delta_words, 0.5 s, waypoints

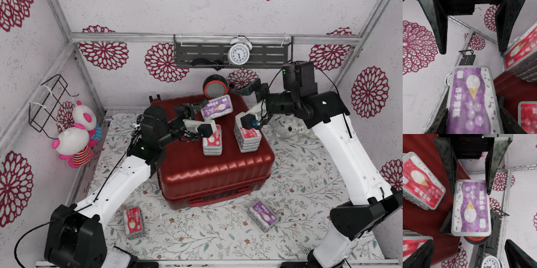R 118 473 503, -78 46 43, -31 -87 37, 85. L 25 503 503, 79 -1 61, 30 88 -37, 59. Camera 879, 1 77 64, 100 -1 0

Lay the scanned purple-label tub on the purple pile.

R left 28 down 9 away 16 tipaway 1 cw 1 tipleft 1 open 1 L down 1 tipaway 0 close 11
